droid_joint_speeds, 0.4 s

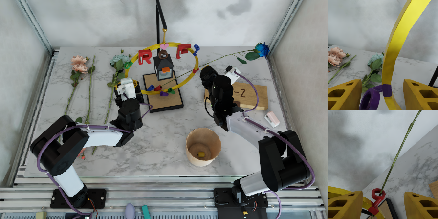R joints 21 85 44 27 18 50, 441 -206 212, 98 1 -22, -15 -71 -69, 42. L joints -41 98 41 56 -56 -5, 395 130 196, 97 23 -3, 23 -97 7, 41. Camera -158 -9 950, 50 -1 -87, -1 -100 1

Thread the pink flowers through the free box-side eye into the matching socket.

[0.00, 0.00, 0.01, -0.02, 0.00, 0.00, 0.54, 0.03, -0.79, -0.13, -1.58, 0.32, -0.41, 0.55]
